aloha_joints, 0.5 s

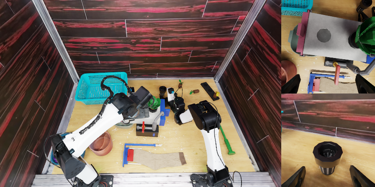R joints 17 135 62 65 -3 0, 547 -123 49, 93 34 -14, 35 -94 0, 75. L joints -47 90 95 -73 -19 -49, 277 86 240, 48 -4 -88, 7 -99 8, 94. Camera -117 52 882, 63 0 -78, -1 -100 -1
[-0.825, 1.573, 1.655, -1.267, -0.324, -0.855, 0.99, 0.296, 2.357, 1.090, 1.130, -0.046, 0.001, 0.79]

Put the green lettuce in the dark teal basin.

[-0.830, 1.772, 1.877, -1.078, -0.252, -0.352, 0.99, 0.296, 2.357, 1.090, 1.130, -0.046, 0.001, 0.80]
